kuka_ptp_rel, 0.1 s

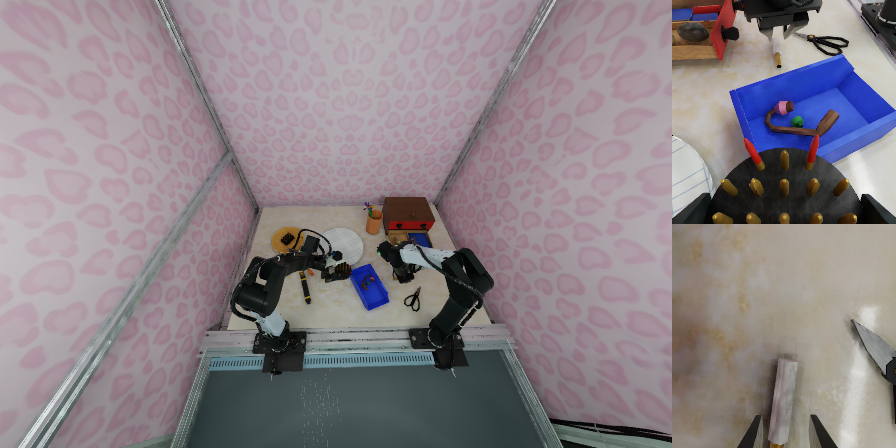R joints 30 99 57 -58 25 112, 249 -243 40, 7 -44 -89, -99 -17 1, 26. L joints -21 95 46 -11 60 57, 256 52 104, -7 -89 -45, -100 8 0, 76. Camera -134 87 887, 64 -1 -77, -2 -100 -1

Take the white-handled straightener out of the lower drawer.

R: PTP_REL {A1 -0.03, A2 0.05, A3 -0.10, A4 0.00, A5 0.01, A6 -0.04}
R: GRIP(27.0)
L: GRIP(64.2)
